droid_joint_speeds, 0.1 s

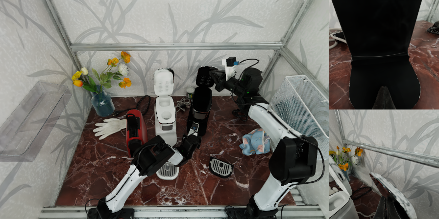R joints 6 102 88 13 -34 -1, 527 -157 377, 77 64 -2, 64 -77 0, 0. L joints -51 140 75 46 -29 -10, 428 -108 21, 89 -36 -29, -37 -93 2, 0. Camera -108 63 861, 65 1 -76, 0 -100 -1

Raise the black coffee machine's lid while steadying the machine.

[-0.02, 0.12, 0.17, -0.02, -0.03, 0.02, 1.00, -0.01, 0.01, 0.00, 0.02, -0.03, 0.00, 1.00]
